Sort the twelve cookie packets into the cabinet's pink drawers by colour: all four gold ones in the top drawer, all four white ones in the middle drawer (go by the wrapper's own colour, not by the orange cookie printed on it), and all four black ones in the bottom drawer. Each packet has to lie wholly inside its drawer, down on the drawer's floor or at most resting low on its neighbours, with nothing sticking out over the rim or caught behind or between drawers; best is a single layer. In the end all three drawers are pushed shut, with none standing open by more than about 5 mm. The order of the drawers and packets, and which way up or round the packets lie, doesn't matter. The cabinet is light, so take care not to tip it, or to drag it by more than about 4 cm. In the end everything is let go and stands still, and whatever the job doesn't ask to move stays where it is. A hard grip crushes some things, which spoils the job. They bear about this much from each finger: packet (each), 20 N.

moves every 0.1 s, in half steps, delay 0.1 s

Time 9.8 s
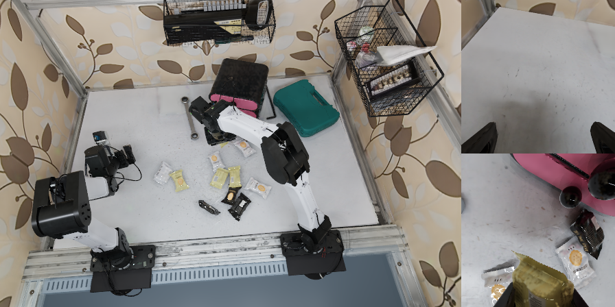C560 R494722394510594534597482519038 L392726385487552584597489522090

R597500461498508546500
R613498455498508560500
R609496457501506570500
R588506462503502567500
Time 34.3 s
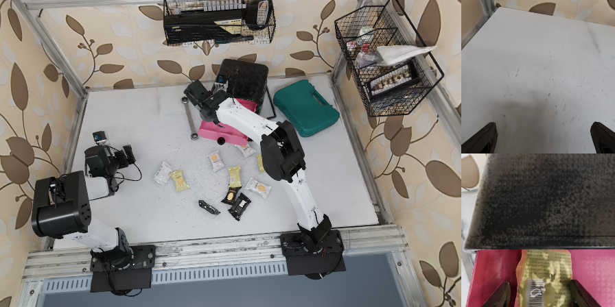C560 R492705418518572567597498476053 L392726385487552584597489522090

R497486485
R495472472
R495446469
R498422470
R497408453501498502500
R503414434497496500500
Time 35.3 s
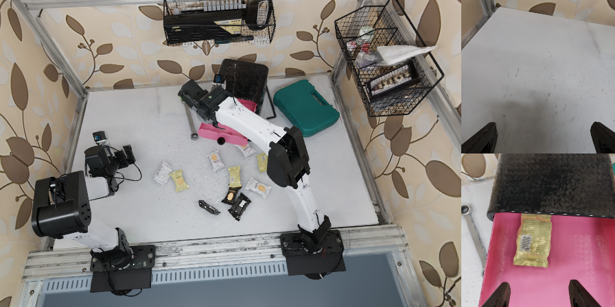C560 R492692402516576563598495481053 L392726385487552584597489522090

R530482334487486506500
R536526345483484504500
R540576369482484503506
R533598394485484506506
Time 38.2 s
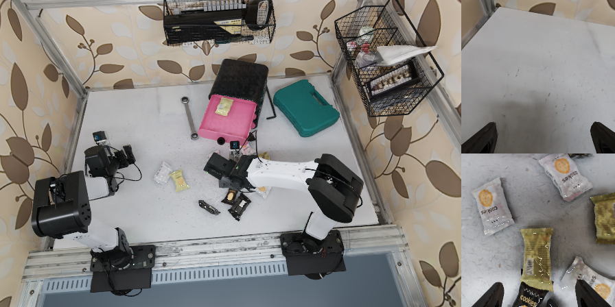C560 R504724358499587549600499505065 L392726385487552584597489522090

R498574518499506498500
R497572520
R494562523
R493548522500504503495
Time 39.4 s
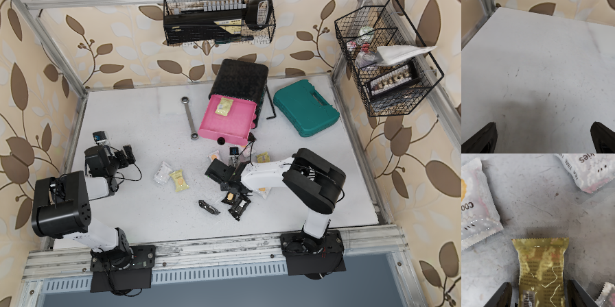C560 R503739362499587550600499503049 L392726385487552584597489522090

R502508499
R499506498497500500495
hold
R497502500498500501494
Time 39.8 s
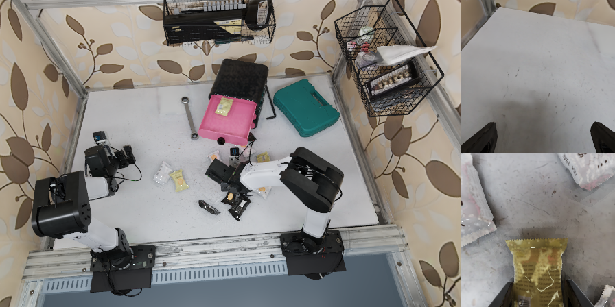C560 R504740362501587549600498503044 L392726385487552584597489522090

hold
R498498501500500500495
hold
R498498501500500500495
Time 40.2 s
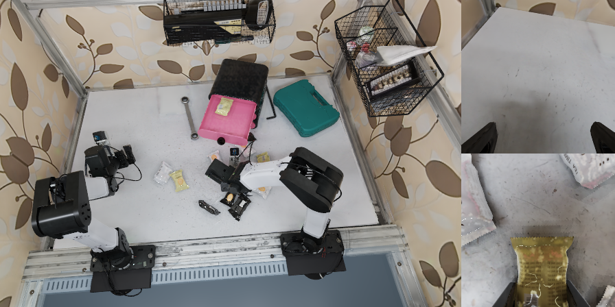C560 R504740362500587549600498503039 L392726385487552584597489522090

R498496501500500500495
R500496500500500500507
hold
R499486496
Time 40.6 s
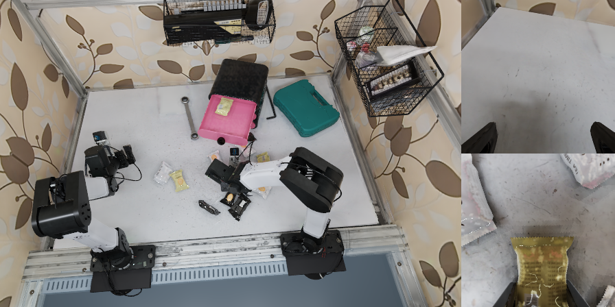C560 R504740362500587548600498503039 L392726385487552584597489522090

R498476494
R499458488
R500442486
R501418480
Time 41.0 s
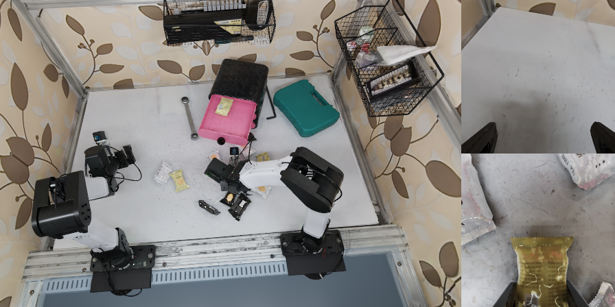C560 R504738361502588547600496502039 L392726385487552584597489522090

R499404474
R502416474
R507432475
R513462481
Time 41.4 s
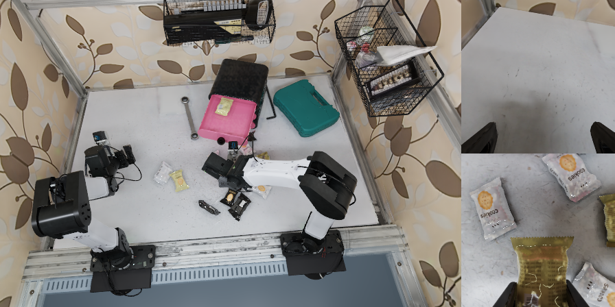C560 R502726359499588548600500503039 L392726385487552584597489522090

R514480485
R510486490
R505484494
R501484494
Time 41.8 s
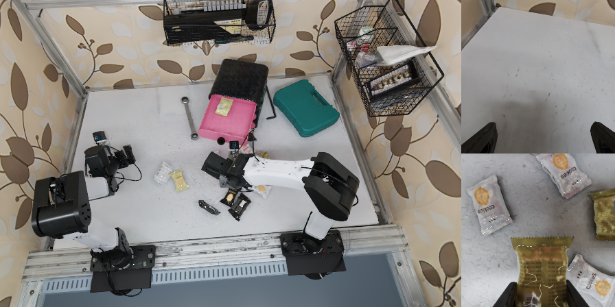C560 R504724358502588547600497502039 L392726385487552584597489522090

R499484496
R499486498
R501490502
R504496502
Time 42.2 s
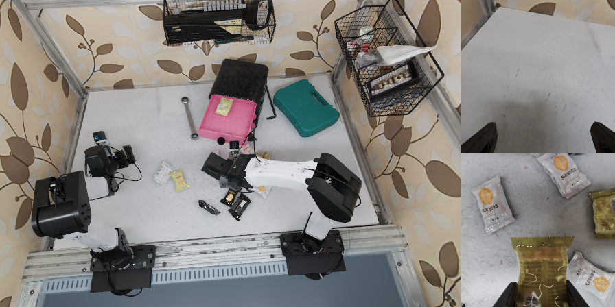C560 R503722357500588548600498503039 L392726385487552584597489522090

hold
hold
hold
hold
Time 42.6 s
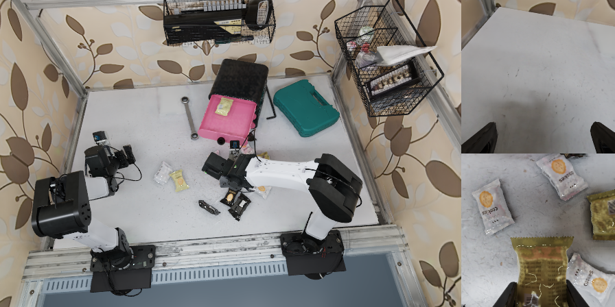C560 R504722357501587549600498502039 L392726385487552584597489522090

hold
R501480504500502500500
R501460509
R501416522500508500500
R500384532501512502500
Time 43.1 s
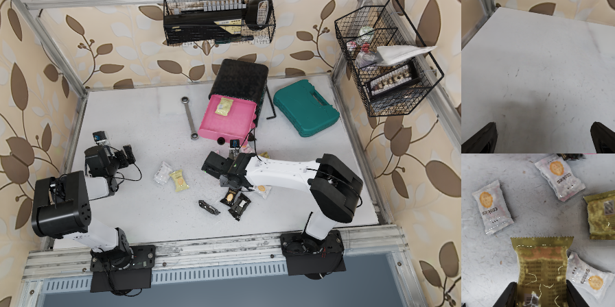C560 R504719358501587548600497502039 L392726385487552584597489522090

R507358541500516500500
R523354547497518495500
R534372569493520490500
R537400587490520485500
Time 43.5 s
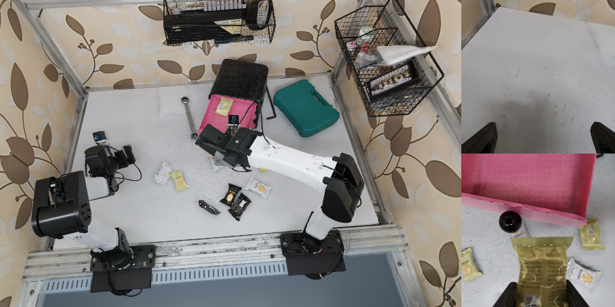C560 R500692366498585552600506495039 L392726385487552584597489522090

R539456614486518480500
R535494630485514482500
R530526640484510484500
R521540644486508490500
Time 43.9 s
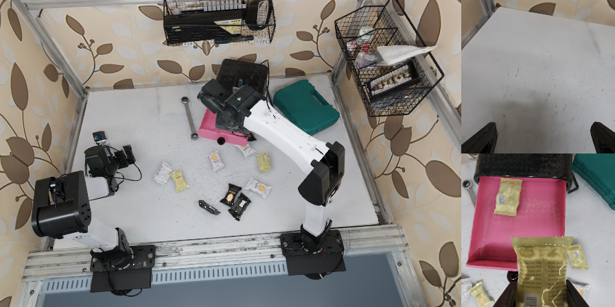C560 R504679383506585553598504482039 L392726385487552584597489522090

R510558625488504494500
R505574604489502495500
R499592564490498497500
R491598546494496502500
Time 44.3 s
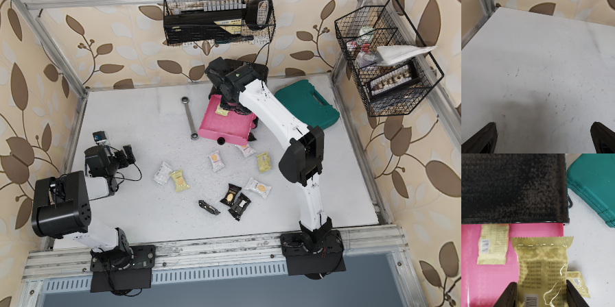C560 R509685404515586548596498474039 L392726385487552584597489522090

R486592529496496505500
R485580528500496507500
R486552536504496509500
R488536542504496509500
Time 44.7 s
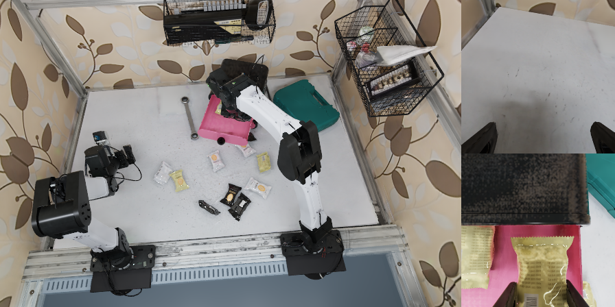C560 R509701407518588544596494474039 L392726385487552584597489522090

R495524548504498509500
R500528549502498506500
R498530538
R493528529498496504500
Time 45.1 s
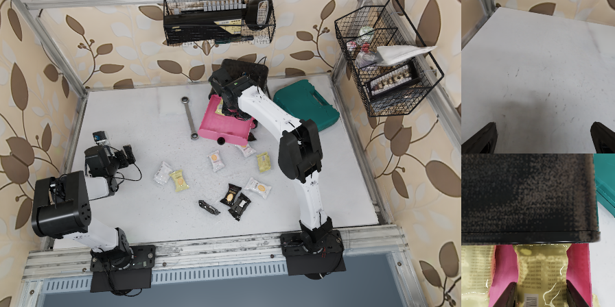C560 R510702412516587547596496474039 L392726385487552584597489522090

R491522521498496504500
R491520521499496506500
R491520521499498506514
R491520521499498506511
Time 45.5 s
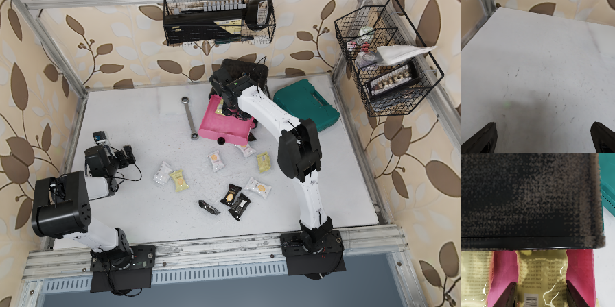C560 R510703412516587547597496475041 L392726385487552584597489522090

R494518519498498504506
R497512510
R497504502
hold
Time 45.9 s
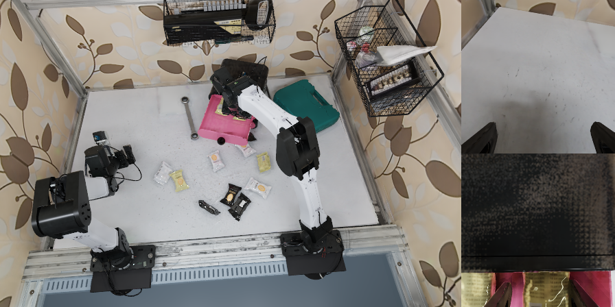C560 R509706415514587546597498475050 L392726385487552584597489522090

hold
hold
R500502497
R500502497
R502502496
R502502496
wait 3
R499486484
R497472471
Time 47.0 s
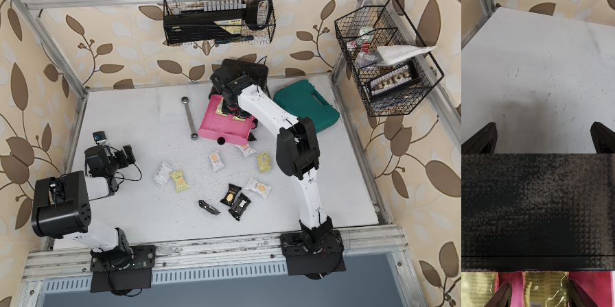C560 R509705415513588546597498476050 L392726385487552584597489522090

R495446469
R495416472
R504398463507500503500
R522408448504498502500
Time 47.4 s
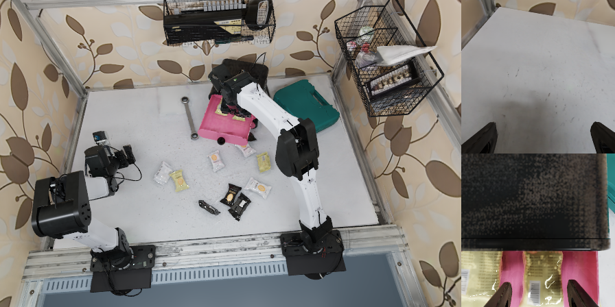C560 R508702413514588545597497476050 L392726385487552584597489522090

R553432409499492498500
R572438383502488499500
R581444365503482500500
R576446368508478504500
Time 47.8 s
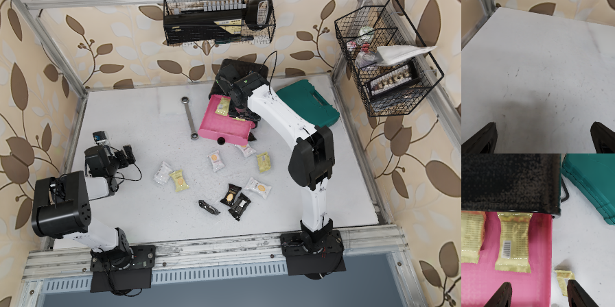C560 R517692399514589543598495479050 L392726385487552584597489522090

R562478386510474508500
R552512400507474507500
R533562428506472505507
R517594454506472505507
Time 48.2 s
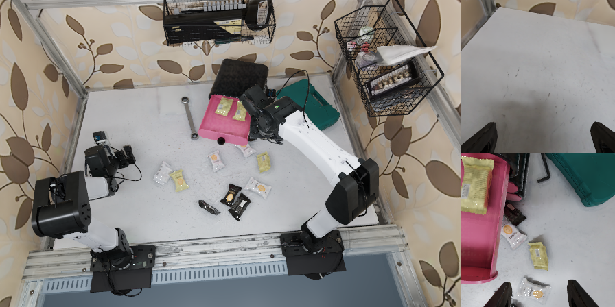C560 R530691378509589545599496489051 L392726385487552584597489522090

R501620484507472507510
R487626506510474510506
R477606523514478512507
R473584531518480515500
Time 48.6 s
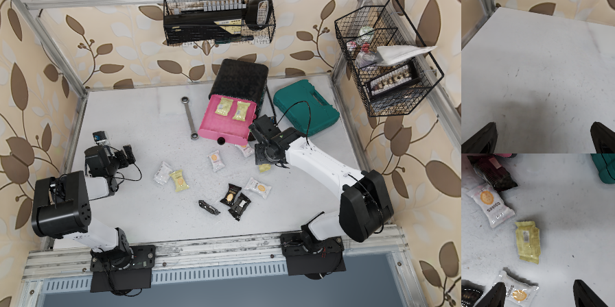C560 R534713370506591541600493502062 L392726385487552584597489522090

R473552534518484515500
R476536529516488513500
R480512524515492511500
R484500519511496509500
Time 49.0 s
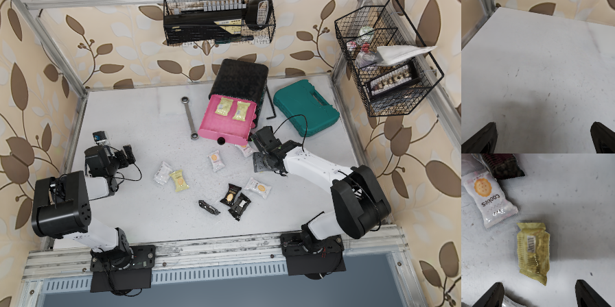C560 R533725372500590544600496509065 L392726385487552584597489522090

R489494515507498507500
R492496510506498505500
R495496506505498504500
R495496506505500504500
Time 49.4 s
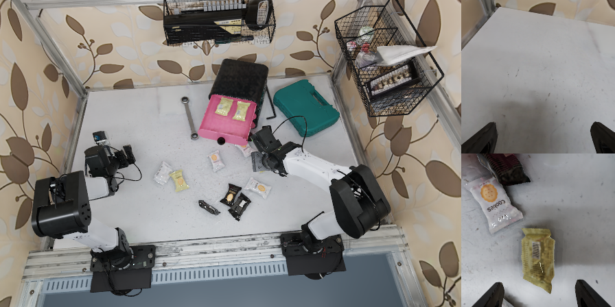C560 R532725373498589546599497510065 L392726385487552584597489522090

R498498504
hold
hold
hold
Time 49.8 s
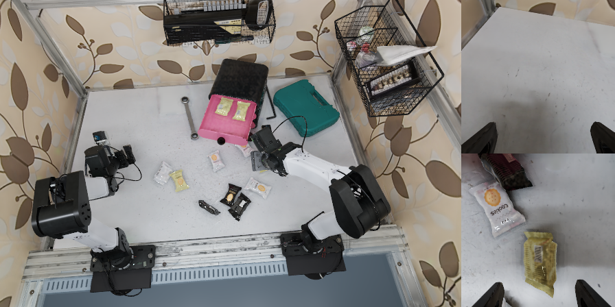C560 R531725374497588548599498510065 L392726385487552584597489522090

hold
hold
R499516506501498494500
R501536512502496489500
R501558516502496486500
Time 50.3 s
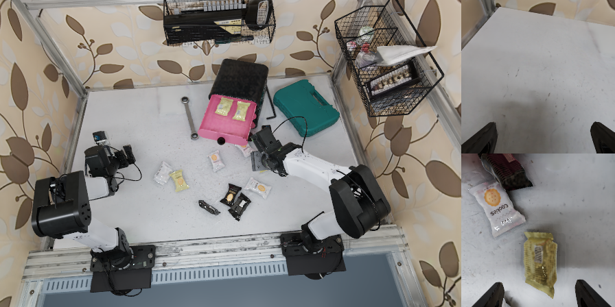C560 R531725374496588548599498510065 L392726385487552584597489522090

R502570520502498486500
R502560520503498490495
R498544526507500495495
R497530524508500497495
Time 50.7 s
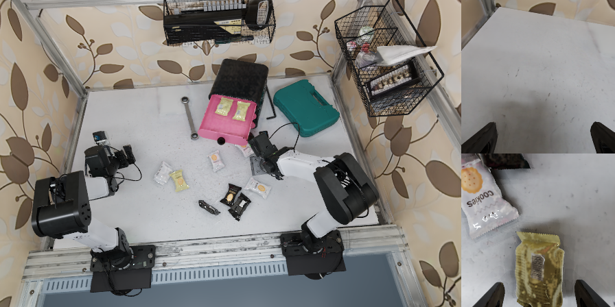C560 R531735375500589546599494512064 L392726385487552584597489522090

R499526520505500497500
R502524513
R504522509
R503518505
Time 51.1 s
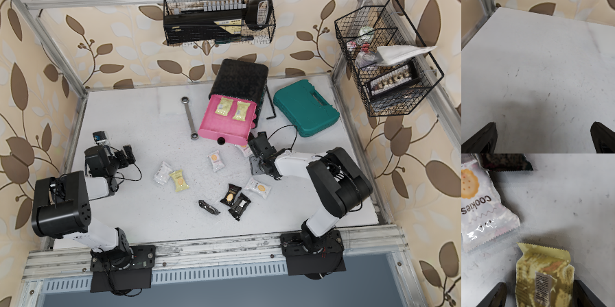C560 R530739377499588548599494512059 L392726385487552584597489522090

R505514504
R505510504
R506510501
R507510500
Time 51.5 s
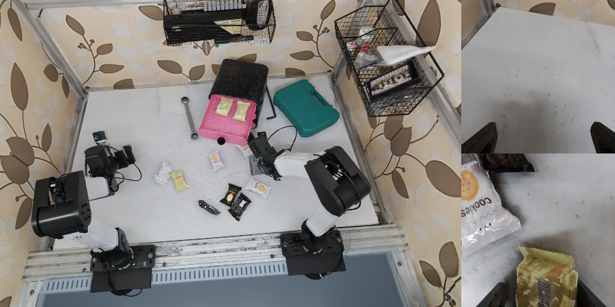C560 R530740378499587549599494512059 L392726385487552584597489522090

R507510500
R507508500
R508508497
R507508495
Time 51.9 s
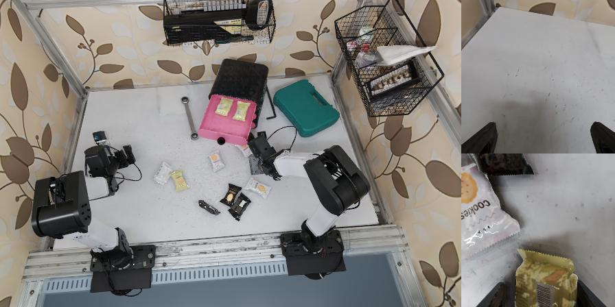C560 R530740379500587550599494512059 L392726385487552584597489522090

R505508494
R505508494
R506508491
R506508491
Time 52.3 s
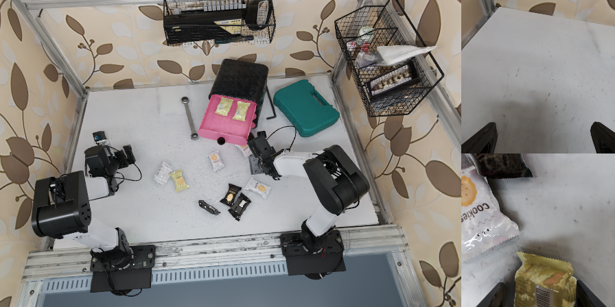C560 R530740379500587550599493512059 L392726385487552584597489522090

R505508489
R504500492
R504492492
R504492492
R503492493
R503492493500500500495
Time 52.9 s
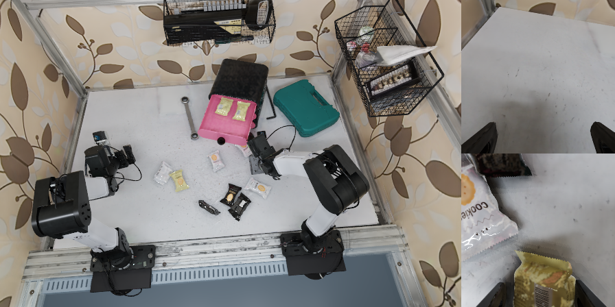C560 R530740379501587549599492512059 L392726385487552584597489522090

R501492494500500500495
R501494494500500500493
R502494496500500500493
R500492497501500502493
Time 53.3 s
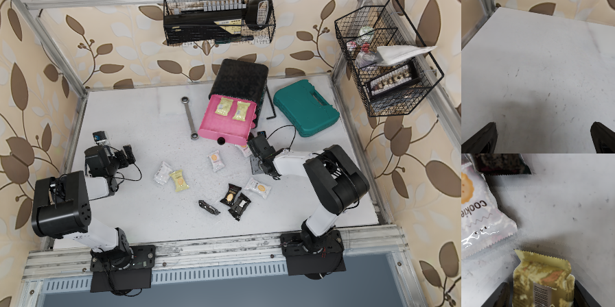C560 R531740379501587549599492512053 L392726385487552584597489522090

R500492497501500502494
R499492498501500502494
R497494500
R497494502502500503494
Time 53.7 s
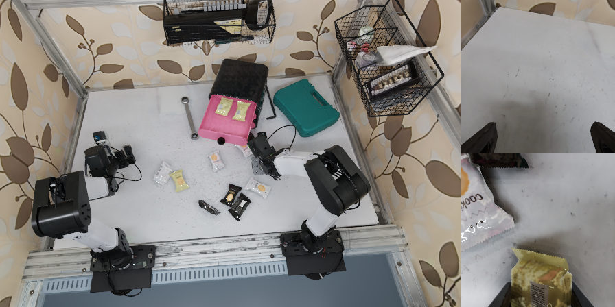C560 R532740378502588547599491512044 L392726385487552584597489522090

R496494505502500503495
R495494506502500503494
R493494507502500503495
R495494506502500503495
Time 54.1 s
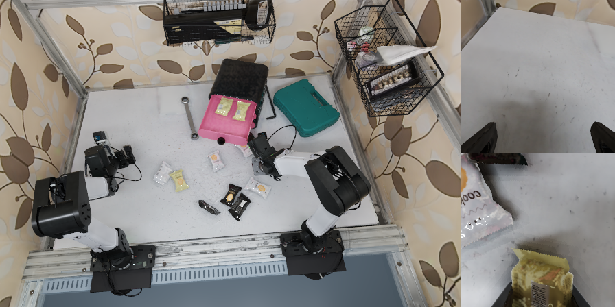C560 R532740377503588547599491512040 L392726385487552584597489522090

R495494506502500503495
R495494506502500503507
R495494506
R495494506
R495494506
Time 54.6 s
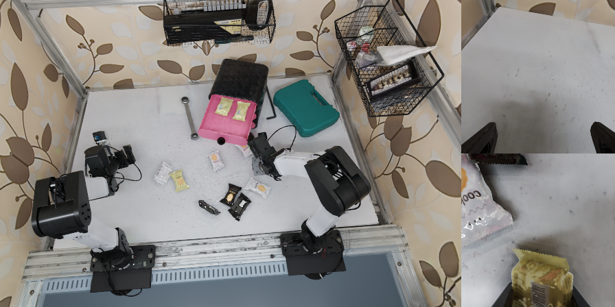C560 R532740377503588547599491512040 L392726385487552584597489522090

R495484506
R495474506
R495458506
R496446508
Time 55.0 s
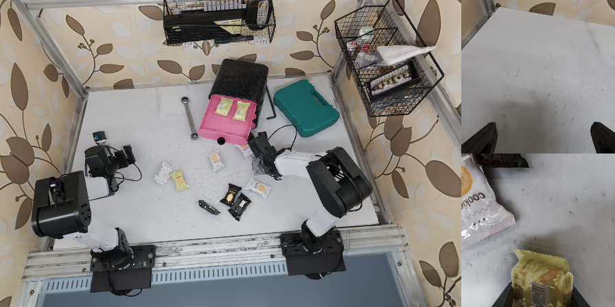C560 R531738377502588547599492512040 L392726385487552584597489522090

R498432504
R502424499
R504434495
R506448491
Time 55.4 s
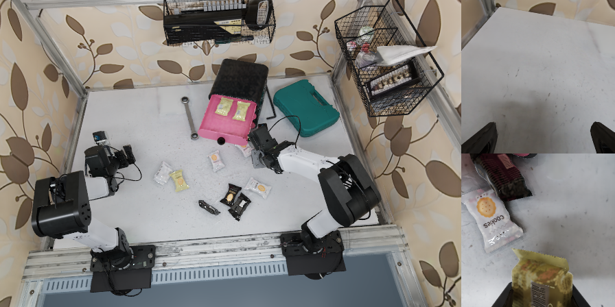C560 R530729379500587550599493512040 L392726385487552584597489522090

R506478488494500495500
R506494488494500495500
R504500492
hold
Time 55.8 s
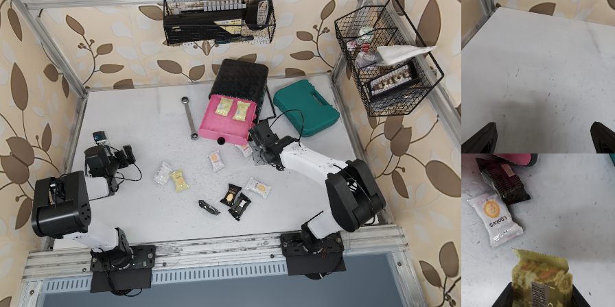C560 R531722378501587548599492512040 L392726385487552584597489522090

R500496503
R498496504
R498494504
R499496506
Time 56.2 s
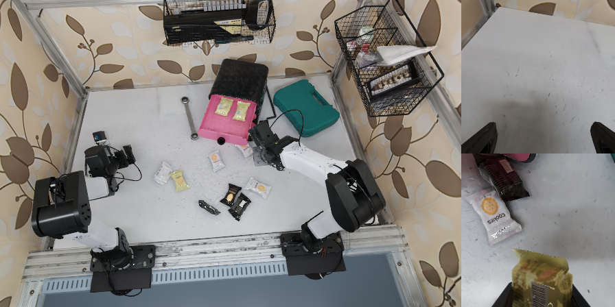C560 R531722378501588548599492512040 L392726385487552584597489522090

R501498504
hold
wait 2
R497482502500504503500
R493464505497506507500
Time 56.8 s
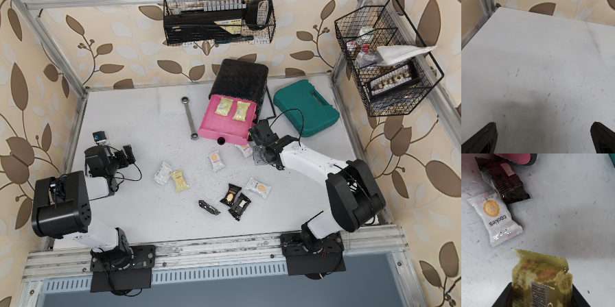C560 R531722378501588548599492512040 L392726385487552584597489522090

R485428510494508512500
R481406508492510516500
R473386504485514520500
R473382497479516522500
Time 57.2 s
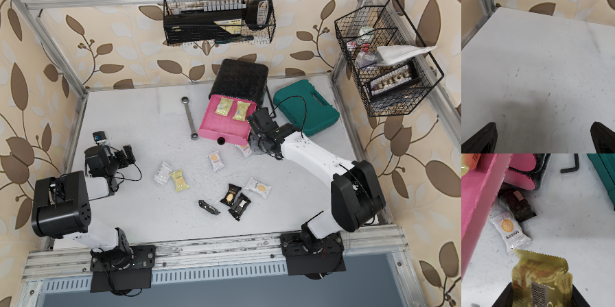C560 R528711382498587550600497509040 L392726385487552584597489522090

R463388499472518522500
R454404501466518524500
R435440509463518524500
R420468515463518524500
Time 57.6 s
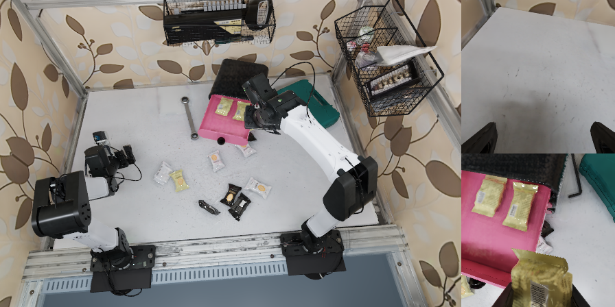C560 R519683389488586549599514499040 L392726385487552584597489522090

R399506527464518523500
R380528535464518523500
R379552536469516522500
R386564536472516522500
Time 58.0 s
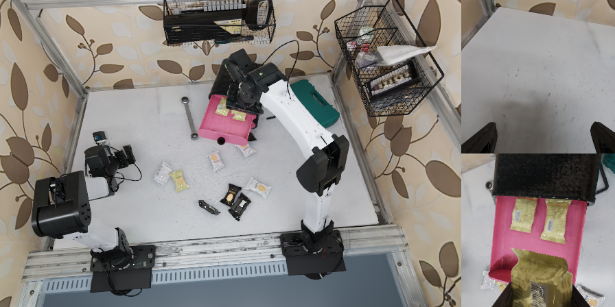C560 R503678398481589541596526487040 L392726385487552584597489522090

R417580521477512519500
R434584514482510515500
R456590504488506511500
R463594504492502510500
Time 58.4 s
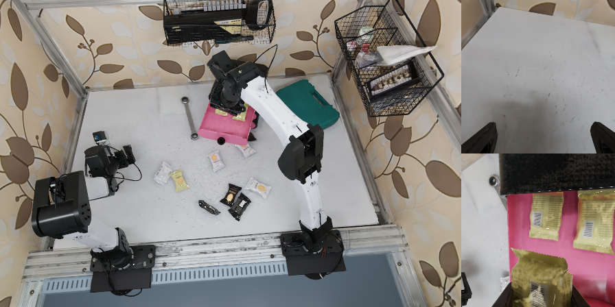C560 R493687403477591534593531478040 L392726385487552584597489522090

R471590501495498506500
R475564503501498509500
R474534508505496511500
R476526504507496510500
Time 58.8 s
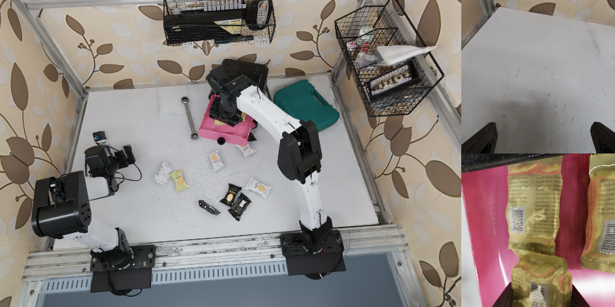C560 R491704402479593529592529474040 L392726385487552584597489522090

R480508502507496510500
R483502497506496508500
R485496496503496508500
R487498492501496504500
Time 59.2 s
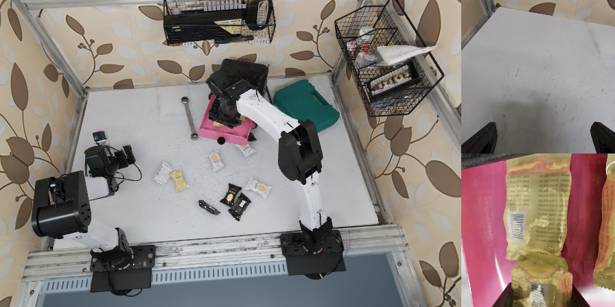C560 R490706404477592532591532475040 L392726385487552584597489522090

R495496489501496504514
R502494486501496504511
R511494485500496503506
R518496485
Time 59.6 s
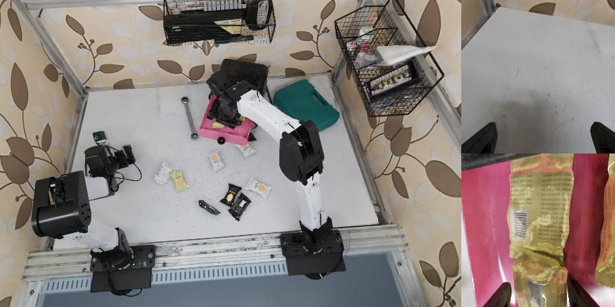C560 R490706404475591533591533475051 L392726385487552584597489522090

R516496491
R510496493
R505494497
R505496497
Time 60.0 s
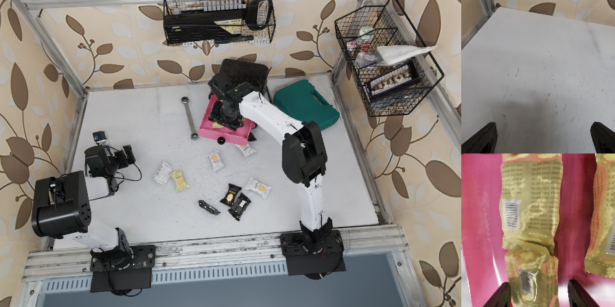C560 R491706402475592532591533475051 L392726385487552584597489522090

R506496498
R506496498
R503494500
hold
